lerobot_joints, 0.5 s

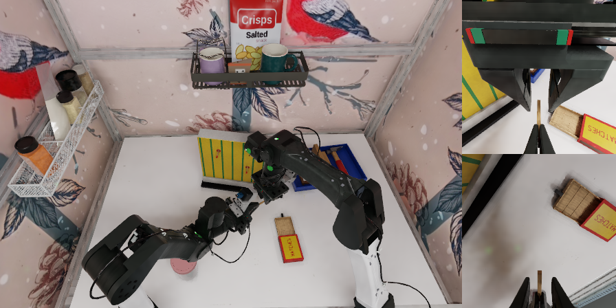R joints 37 122 117 -84 -4 92, 322 -46 148, -5 7 -100, -82 -57 0, 23. L joints -41 95 32 48 14 4, 301 -15 141, 55 -80 -25, -83 -56 0, 3. Camera -121 64 888, 65 0 -76, -2 -100 -1
{"right_j1.pos": 37.3, "right_j2.pos": 122.4, "right_j3.pos": 116.9, "right_j4.pos": -84.4, "right_j5.pos": -4.3, "right_j6.pos": 92.4, "right_grip.pos": 24, "left_j1.pos": -41.2, "left_j2.pos": 94.6, "left_j3.pos": 31.7, "left_j4.pos": 48.1, "left_j5.pos": 13.9, "left_j6.pos": 3.9, "left_grip.pos": 4}

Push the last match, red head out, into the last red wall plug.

{"right_j1.pos": 35.7, "right_j2.pos": 104.3, "right_j3.pos": 94.9, "right_j4.pos": -81.2, "right_j5.pos": -1.7, "right_j6.pos": 89.9, "right_grip.pos": 25, "left_j1.pos": -41.2, "left_j2.pos": 94.6, "left_j3.pos": 31.7, "left_j4.pos": 48.1, "left_j5.pos": 13.9, "left_j6.pos": 3.9, "left_grip.pos": 0}
